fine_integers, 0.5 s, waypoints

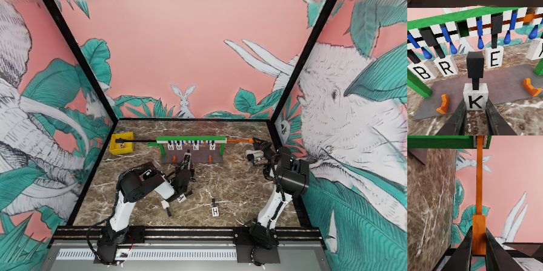R 448 -348 160, 84 55 -1, 1 0 100, 18. L 369 29 70, 98 -7 -20, -10 -99 -13, 29. Camera -118 -55 897, 63 -1 -78, 0 -100 1
44764,-34818,15967,8930,16289,16221,1780,36922,2915,6951,-23846,2487,-19667,2919

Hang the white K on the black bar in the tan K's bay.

44769,-34783,15983,9014,16184,16109,1450,39322,2920,8151,-23330,1254,-20458,0
